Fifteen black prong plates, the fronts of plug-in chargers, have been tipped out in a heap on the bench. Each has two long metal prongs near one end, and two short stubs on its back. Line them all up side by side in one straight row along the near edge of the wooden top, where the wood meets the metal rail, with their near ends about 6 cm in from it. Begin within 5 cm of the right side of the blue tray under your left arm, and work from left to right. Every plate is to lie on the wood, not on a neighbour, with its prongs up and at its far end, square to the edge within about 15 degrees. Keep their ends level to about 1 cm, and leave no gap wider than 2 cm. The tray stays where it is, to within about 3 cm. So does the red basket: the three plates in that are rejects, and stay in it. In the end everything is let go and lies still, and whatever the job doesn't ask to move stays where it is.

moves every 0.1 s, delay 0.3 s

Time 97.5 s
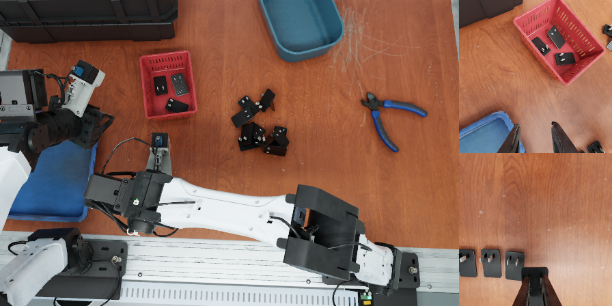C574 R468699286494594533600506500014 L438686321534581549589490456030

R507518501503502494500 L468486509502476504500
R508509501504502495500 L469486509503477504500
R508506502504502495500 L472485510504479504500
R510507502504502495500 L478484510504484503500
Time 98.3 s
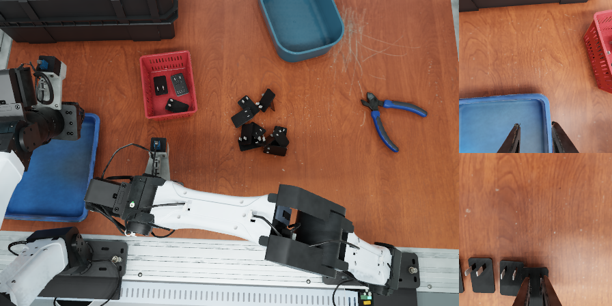C574 R467706286496594534600505499014 L423687323505585552600497495030

R506503500 L486485511506491502500
R504501500 L486486510506490502500
R503501500 L485486511506490502500
R503501499 L486486511506490502500
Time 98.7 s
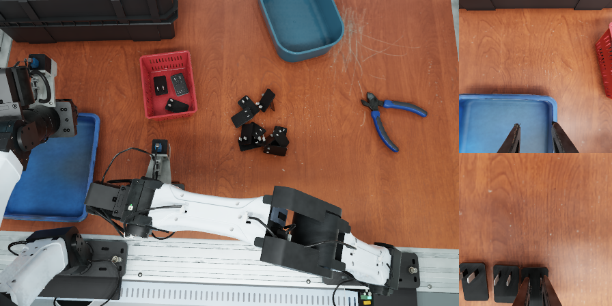C574 R468708287499593536600502498014 L420686323499585553600499504030

R502501499 L489487510505493501500
L491487509505495501500
L493487509505496501500
L494487509505497501500
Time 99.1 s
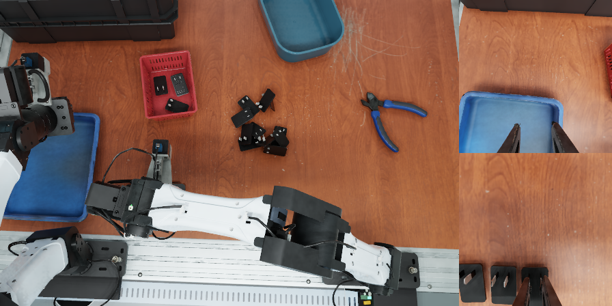C574 R469708287500593536600501498014 L417686324495584553599500510030

L495487509505497501500
L495488509505497501500
L496488508504498501500
L497491506503498500500
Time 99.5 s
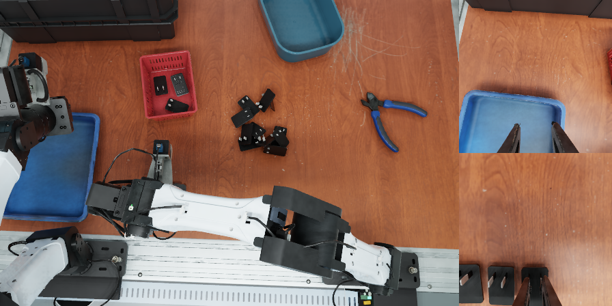C574 R469708287500593536600500498014 L416686324493584553599500512030

L498495503
hold
hold
hold
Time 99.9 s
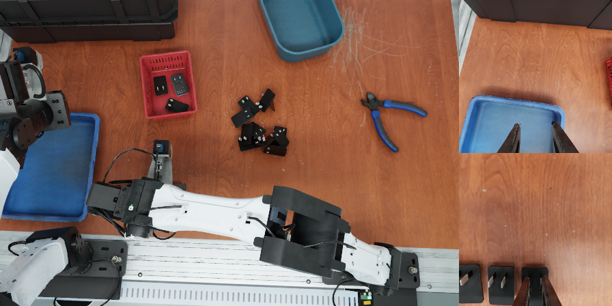C574 R469708287500593536600500498014 L415683326492582556599500514030

hold
R500499500499500500514
R500499500499500500513
R500499500499500500509
hold
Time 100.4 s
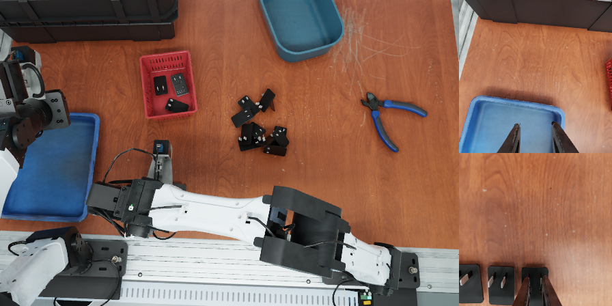C574 R469708287500593536600500498016 L415683326491582557599500515030

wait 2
R499494499
R499489498
R499476495
R497464493
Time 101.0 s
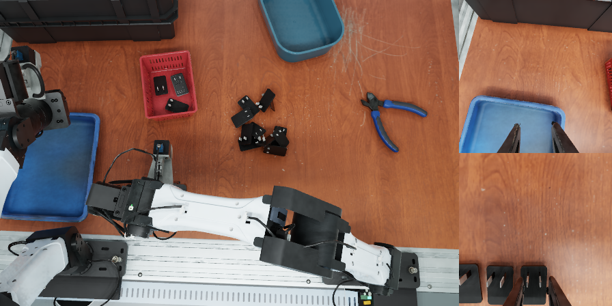C574 R469708286501593536600500498026 L415683326491582557599500515030

R503460505499497502500
R512460516498493501500
R516465521497492500500
R521477529497489499521
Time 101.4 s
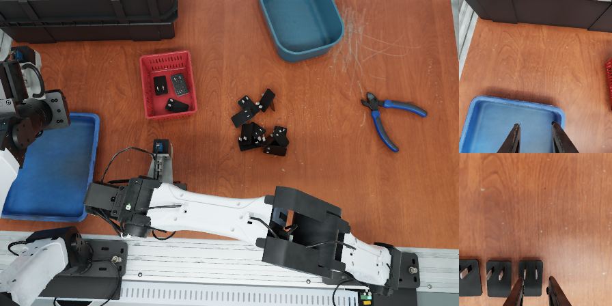C574 R470705286503594535600497498026 L415683326491582557599500515030

R525490532496486497521
R523498527496485497511
R519498529496484499500
R516495530496482501500
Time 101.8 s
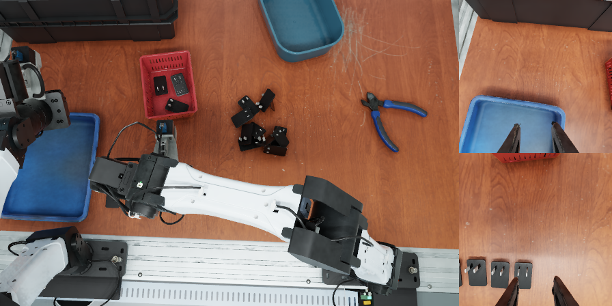C574 R475696293501595532600497504041 L415683326491582556599500515030

R511492524497484503500
R511492526497483503500
R513493529497483503500
R508494521498486503500
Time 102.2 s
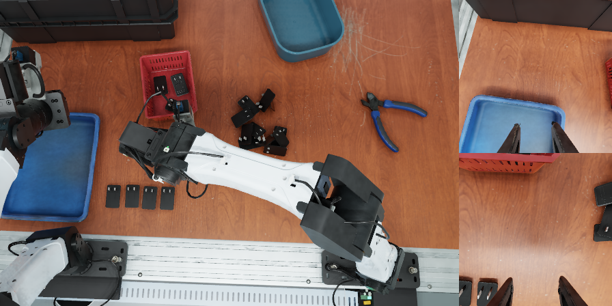C574 R485698303504596526598491516046 L415683326491582556599500515030

R510494522498486503500
R511494524498485503500
R513494527497484503500
R515494530498484503500
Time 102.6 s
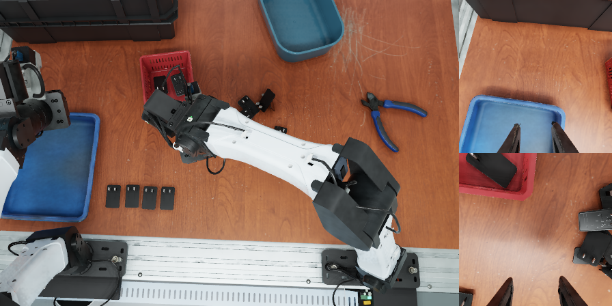C574 R492699311503598522596491528046 L415683326491582556599500515030

R515494529498484503500
R512494526498484503500
R509494524498484503500
R508494524498485503500
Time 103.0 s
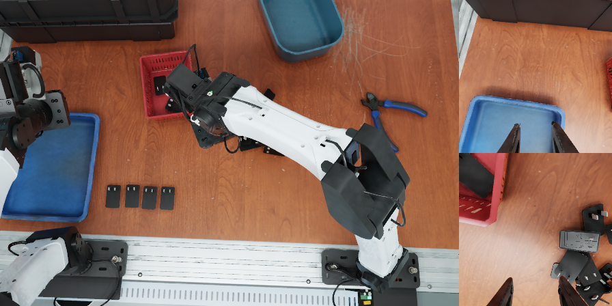C574 R499699320501598517592492539046 L415683326491582556599500515030

R506495523499486504500
R506498522498486503500
R507502520498487502500
R505502519498488502500
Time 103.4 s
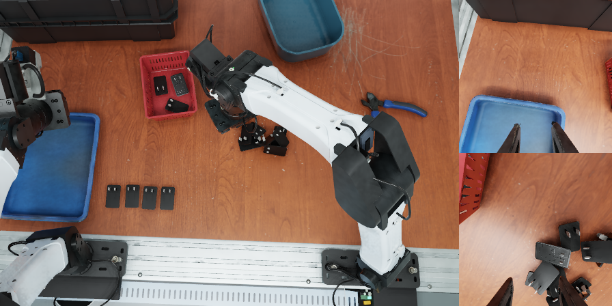C574 R505698327498599514587494550046 L415683326491582556599500515030

R501503513498491501500
R500503511498492501500
R499503511498493502500
R500503510498493502500
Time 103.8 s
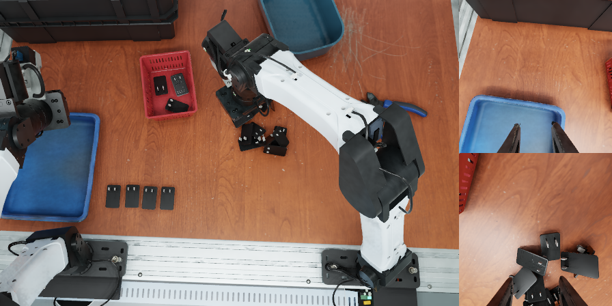C574 R509698333497599513581495558046 L415683326491582556599500515030

R498502509499495502500
R499502509499495502500
R499502509499495502500
R499503510499495502500
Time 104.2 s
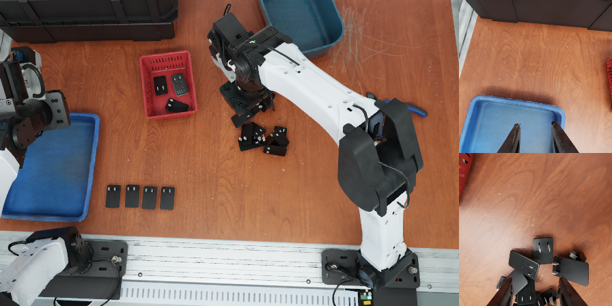C574 R511698336496599511578496562046 L415683326491582556599500515030

R500503510499496502500
R498503508499497502500
R496503505499498502500
R494502504
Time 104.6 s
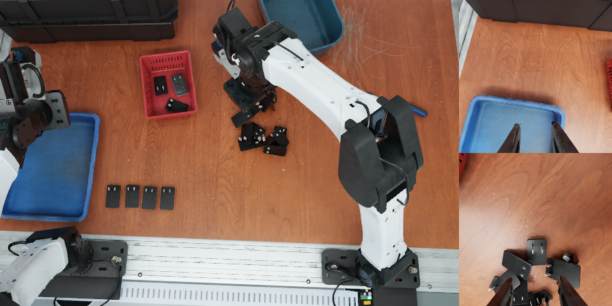C574 R512698338496599511576496565046 L415683326491582556599500515030

R494502503
R494502503
R494502503
R495502503
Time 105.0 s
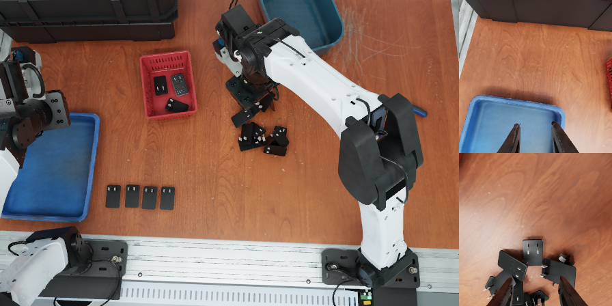C574 R513699339496599510575496566046 L415683326491582556599500515030

R497501502
R498500501
hold
hold
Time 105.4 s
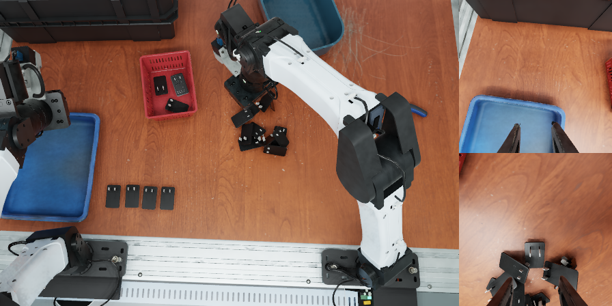C574 R512699339495599509575498567046 L415683326491582556599500515030

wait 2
R499509502
R498518503
R498523504
R499526502
R501525500
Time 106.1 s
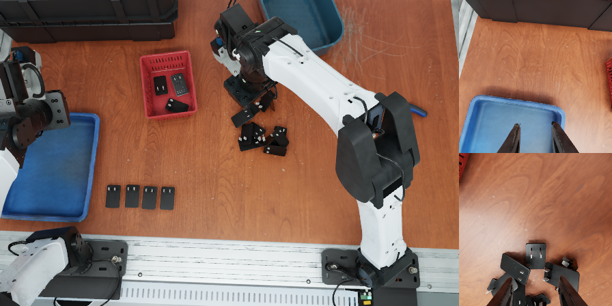C574 R512700339494599509574498567046 L415683326491582556599500515030

R501522499
R501517499
R501514498
R502511497
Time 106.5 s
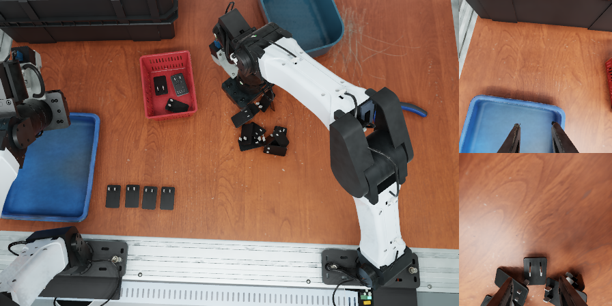C574 R511705341494599510575498567046 L415683326491582556599500515030

R503510496
R504509496
R504509495
R504509495498500499494
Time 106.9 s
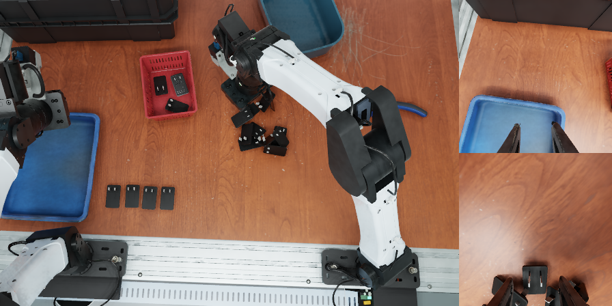C574 R510707342493599510575498567046 L415683326491582556599500515030

R504509495498500499494
R503507495498500499489
R502504498499500499489
R500502499500500500489
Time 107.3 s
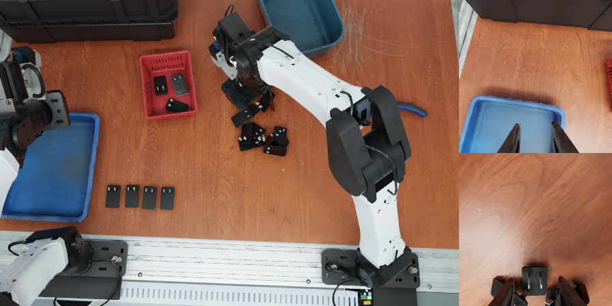C574 R510708341493599510575498567043 L415683326491582556599500515030

R500500500500500500489
R500500499500500500489
R500499500500500500489
R500499500500500500490
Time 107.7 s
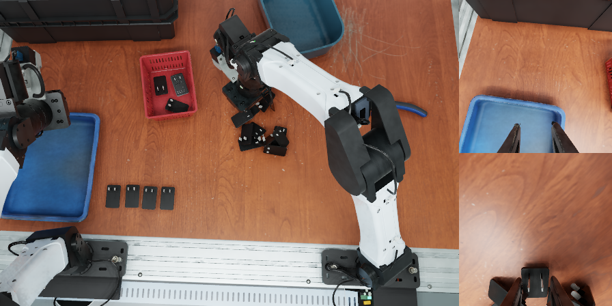C574 R511710341494599509575499567027 L415683326491582556599500515030

R500499500500500500491
R500499500500500500493
R500499500500500500493
R500499500500500500495
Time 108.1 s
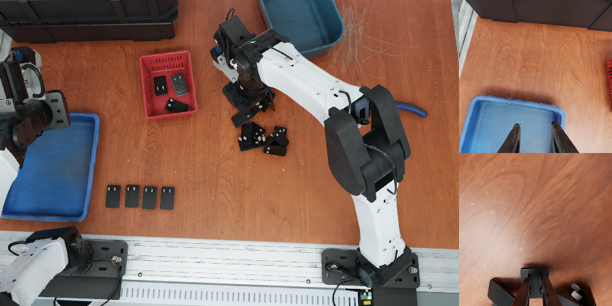C574 R511710341494599509575499567014 L415683326491582556599500515030

R500499500500500500504
R500494499
R500489499
R500477499
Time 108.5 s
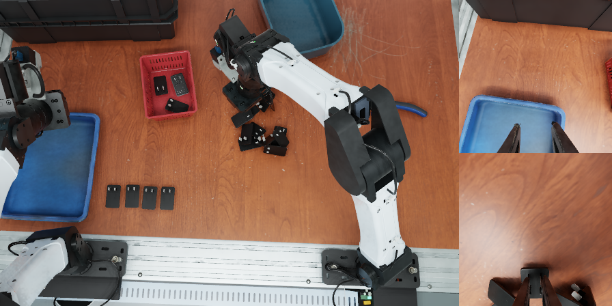C574 R511710341494599509575499567014 L415683326491582556599500515030

R500465501
R499455502
R499450502
R500460500
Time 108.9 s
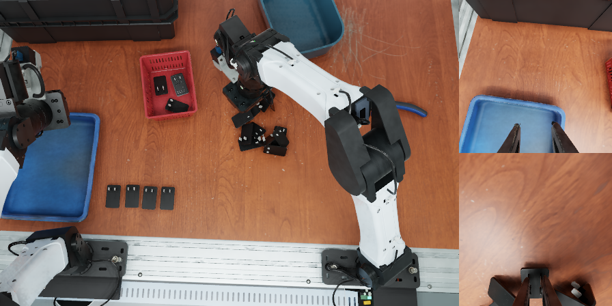C574 R512709340495600508575499567014 L415683326491582556599500515030

R501470498
R501477498
R500479500503500501500
R499479502504500502500
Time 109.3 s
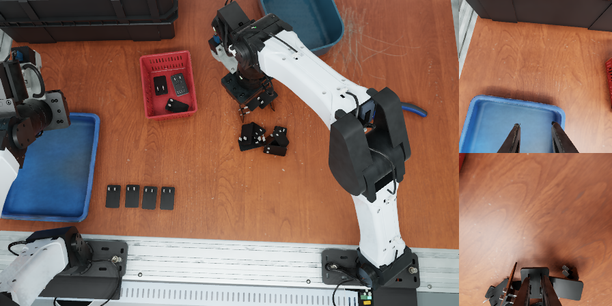C574 R511701341495600507575499567014 L415683326491582556599500515030

R498478503504500503500
R498480504504500503500
R498484504504500502500
R499492502
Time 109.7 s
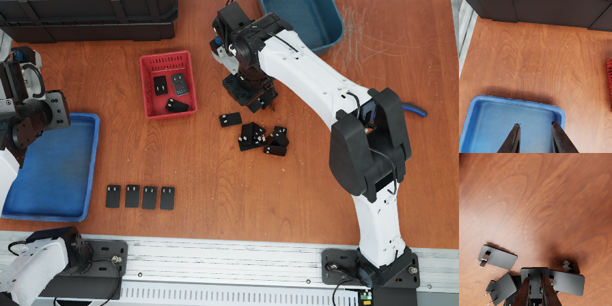C574 R512700340496600506574499567014 L415683326491582556599500515030

hold
R501505500
R501505500
R501505499
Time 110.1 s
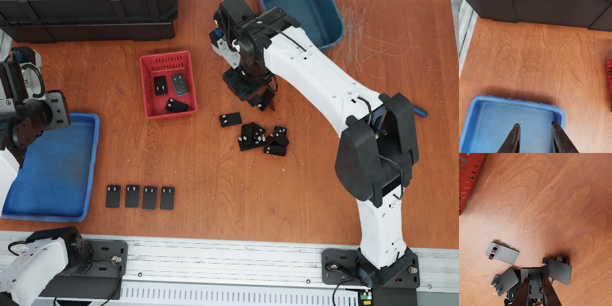C574 R511694341493599510575498567014 L415683326491582556599500515030

R501505499
R501505499
R501505500
R501504500
R501504499
R500504499
R493505486499505500500
R486505474499510500500
R481504466499513500500
R476494463502515502500
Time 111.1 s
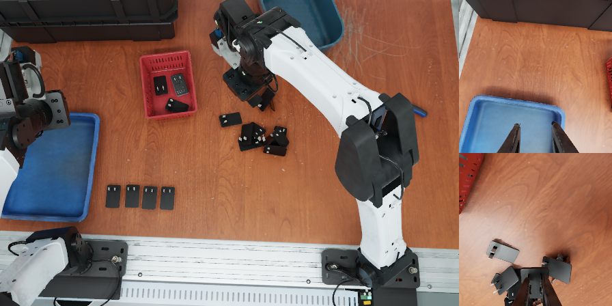C574 R511695341493599510575499566014 L415683326491582556599500515030

R475487465504518504500
R482485475505517504500
R482487475505518504500
R481491472504520503500
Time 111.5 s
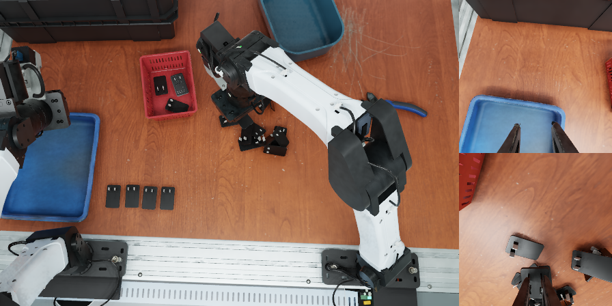C574 R506700329498600505580499560014 L415683326491582556599500515030

R486492478503516502500
R484492475503516502500
R484491475503517503500
R485492471503519502500
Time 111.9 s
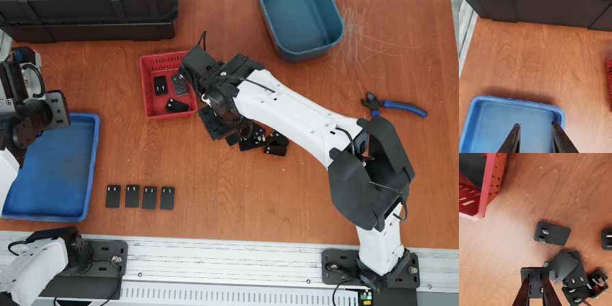C574 R500699319497600507588499548014 L415683326491582556599500515030

R482491467503518503500
R483491469504518503500
R485491471503518502500
R486491475504518502500
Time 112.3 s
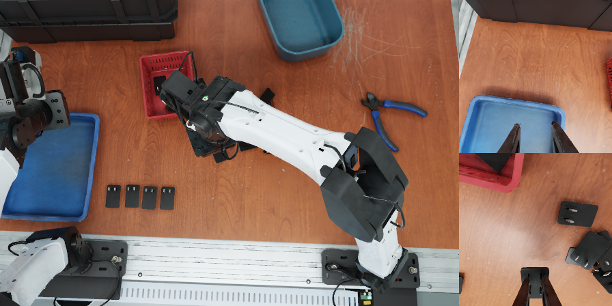C574 R494699309499600508593498536014 L415683326491582556599500515030

R487491476503517502500
R487492478504516502500
R488493480503515502500
R489495481503515502500
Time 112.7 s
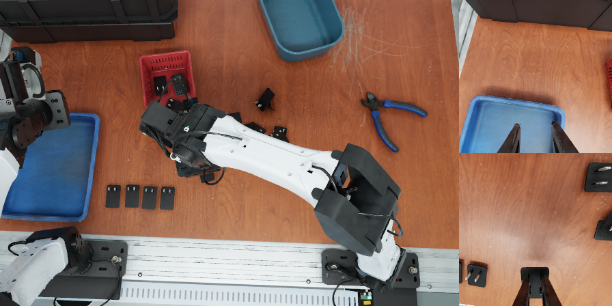C574 R488699299499600509597499523014 L415683326491582556599500515030

R489496482503514501500
R489500484503513501500
R489503486503512501500
R492509491503511501500
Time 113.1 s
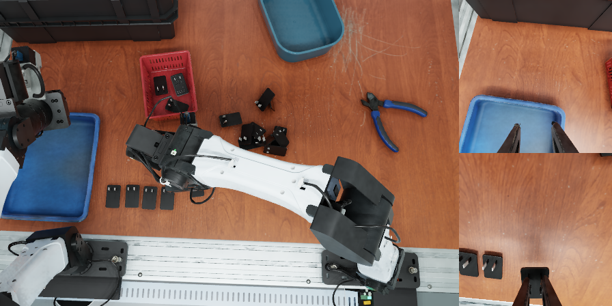C574 R484699291499599510599500511014 L415683326491582556599500515030

R493514496503510500500
R496519500502507500500
R500522501502504498500
R502519501502503498500
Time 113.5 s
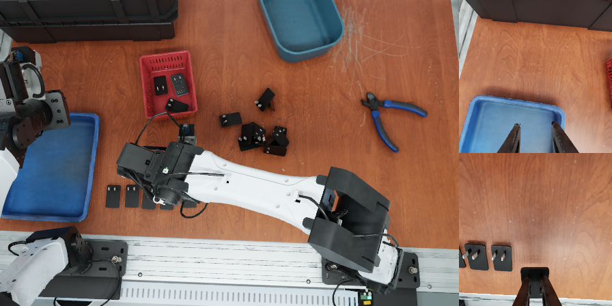C574 R481699286498599511600502501014 L415683326491582556599500515030

R499516501502502498500
R496513501
R495514501
R495513501
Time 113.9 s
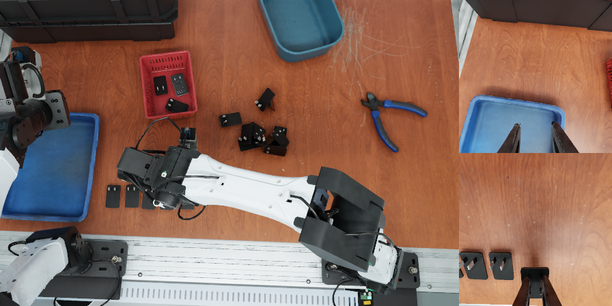C574 R481703286498599511600503497014 L415683326491582556599500515030

R493510501
R494506501
R494503502
R494501502
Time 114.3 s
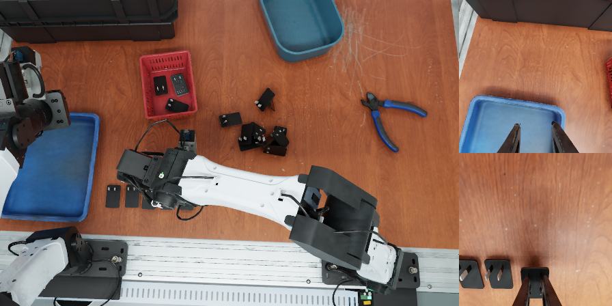C574 R480707286499599511600501497014 L415683326491582556599500515030

R495501502
R495501502
R495501502
R496501502
R498500501
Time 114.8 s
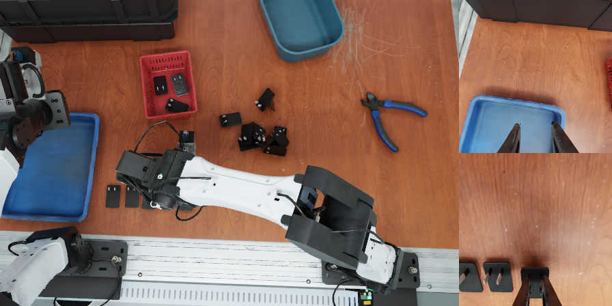C574 R480708286499599511600501497014 L415683326491582556599500515030

hold
hold
hold
hold
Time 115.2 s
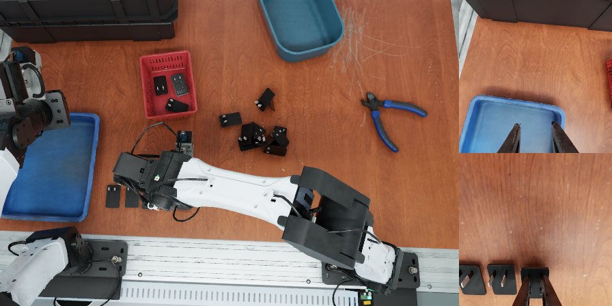C574 R478708286499599513600501496014 L415683326491582556599500515030

hold
R501500500500500500514
R500500500500500500514
R501500500500500500509
hold
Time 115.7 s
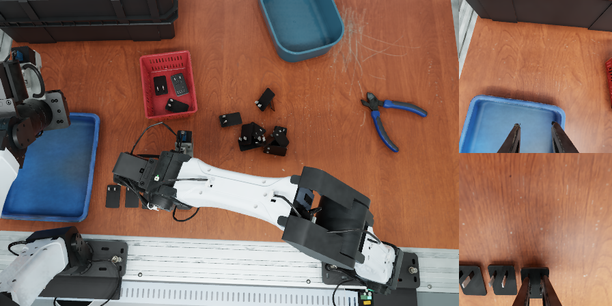C574 R478708287499599513600501496015 L415683326491582556599500515030

hold
hold
R501495499
R501490499
